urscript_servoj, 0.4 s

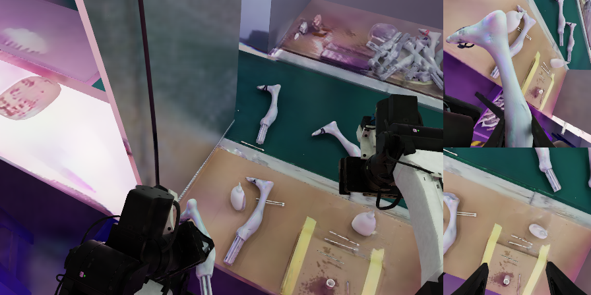R joints 19 88 82 -64 -1 -3, 327 -74 194, 33 14 -93, 38 -93 0, 65. L joints 4 11 48 -87 19 -46, 74 141 184, 62 -28 -73, 46 -63 63, 27. Camera -161 -20 809, 56 29 -77, 46 -89 0
servoj([0.3267, 1.5350, 1.4394, -1.1131, -0.0191, -0.0563]) # right
rq_move(79) # right
servoj([0.0638, 0.1898, 0.8302, -1.5265, 0.3257, -0.8115]) # left
rq_move(184) # left

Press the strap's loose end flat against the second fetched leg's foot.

servoj([0.3371, 1.7102, 1.6755, -1.2401, -0.1239, -0.3015]) # right
rq_move(77) # right
servoj([-0.2799, 0.5652, 0.7033, -1.0193, 0.1057, -0.3887]) # left
rq_move(255) # left
